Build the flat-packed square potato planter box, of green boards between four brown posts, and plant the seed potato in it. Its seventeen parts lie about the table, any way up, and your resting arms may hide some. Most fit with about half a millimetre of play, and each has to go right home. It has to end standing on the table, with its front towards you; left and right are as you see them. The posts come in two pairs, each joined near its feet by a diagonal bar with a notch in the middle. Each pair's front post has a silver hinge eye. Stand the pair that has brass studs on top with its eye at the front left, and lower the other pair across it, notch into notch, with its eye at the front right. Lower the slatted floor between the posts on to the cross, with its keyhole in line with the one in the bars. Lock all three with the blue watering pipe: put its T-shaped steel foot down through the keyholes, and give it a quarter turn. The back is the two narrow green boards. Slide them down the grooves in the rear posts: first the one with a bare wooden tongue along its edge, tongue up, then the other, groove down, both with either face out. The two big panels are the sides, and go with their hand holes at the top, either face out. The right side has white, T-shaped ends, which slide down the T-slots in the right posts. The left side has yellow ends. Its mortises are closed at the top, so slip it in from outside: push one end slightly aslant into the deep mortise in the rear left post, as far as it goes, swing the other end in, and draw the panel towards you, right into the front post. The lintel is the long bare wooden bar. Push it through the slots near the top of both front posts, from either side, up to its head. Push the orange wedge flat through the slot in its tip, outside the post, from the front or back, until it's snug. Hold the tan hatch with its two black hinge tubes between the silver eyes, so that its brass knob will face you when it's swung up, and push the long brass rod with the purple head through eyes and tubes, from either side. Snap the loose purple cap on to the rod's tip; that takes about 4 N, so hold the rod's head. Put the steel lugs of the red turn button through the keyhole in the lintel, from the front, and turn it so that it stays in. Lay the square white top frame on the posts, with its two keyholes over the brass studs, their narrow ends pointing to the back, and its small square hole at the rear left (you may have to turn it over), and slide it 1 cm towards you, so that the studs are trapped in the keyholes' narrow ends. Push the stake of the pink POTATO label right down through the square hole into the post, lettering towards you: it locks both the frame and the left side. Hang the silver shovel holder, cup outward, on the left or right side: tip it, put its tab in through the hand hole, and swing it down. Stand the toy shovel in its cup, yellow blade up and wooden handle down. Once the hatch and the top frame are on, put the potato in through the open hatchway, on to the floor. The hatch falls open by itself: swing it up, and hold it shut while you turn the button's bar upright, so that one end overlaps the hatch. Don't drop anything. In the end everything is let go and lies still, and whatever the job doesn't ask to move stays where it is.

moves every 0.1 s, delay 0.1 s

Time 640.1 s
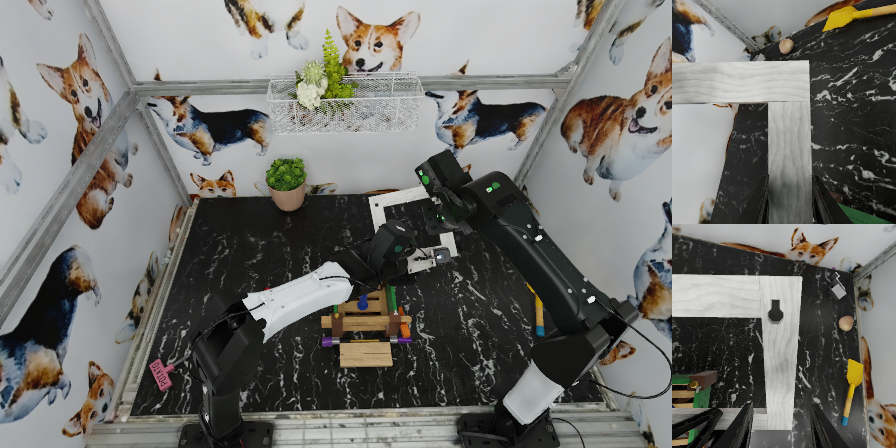C549 R561644376518578560597474505042 L548668366563556553517557419029

L485494456485503504490
L481498451482504505490
L480504457482504505490
L473512459480504507490
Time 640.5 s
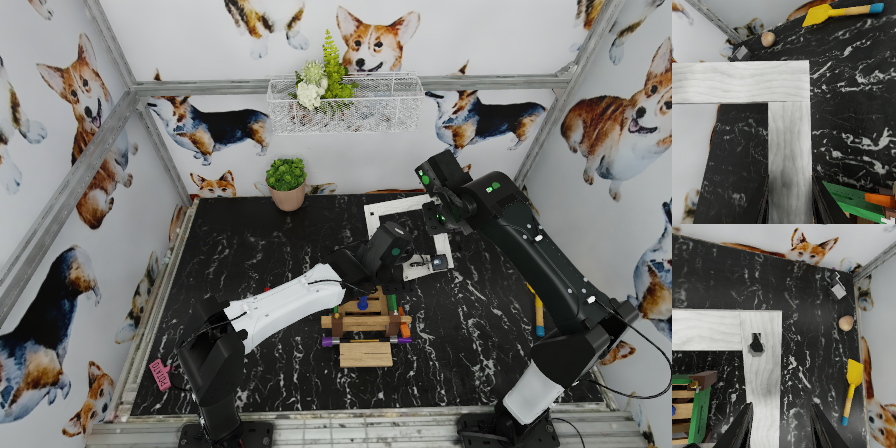C549 R561644376518578560597474505042 L543666357562564545514548413029

L469516459478504508490
L472514463480503507490
L468512465480503507490
L464511467479503507490
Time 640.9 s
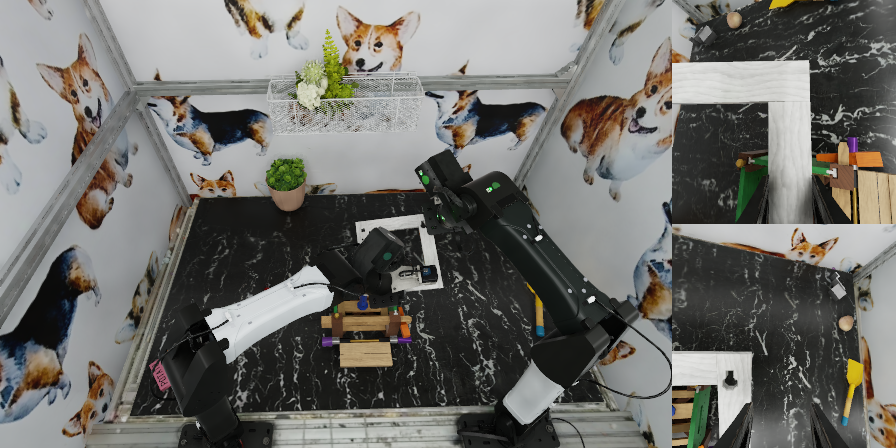C549 R561644376518578560597474505042 L536669347559574532508534406029

L469509471481503506490
L466507474479504506490
L466506476479505506490
L469503479481505506490
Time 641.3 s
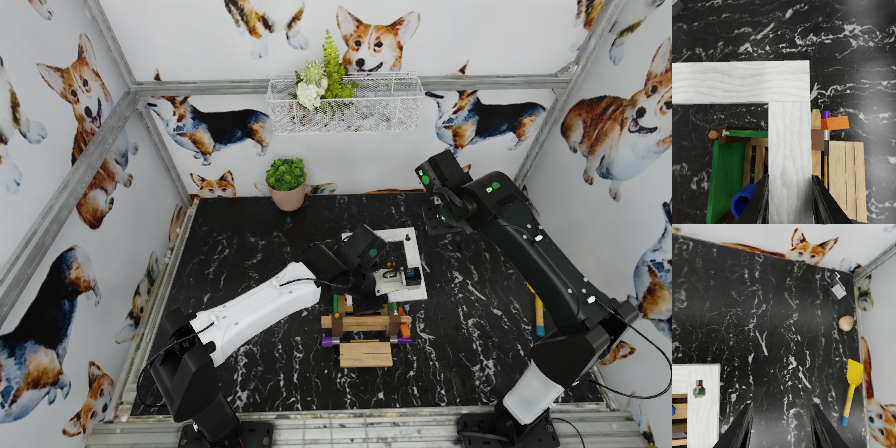C549 R561644376518578560596474505042 L526672343554582519506519402029

L476502486484505504490
L484500491487505502490
L489502494489505502490
L494508494491504502490
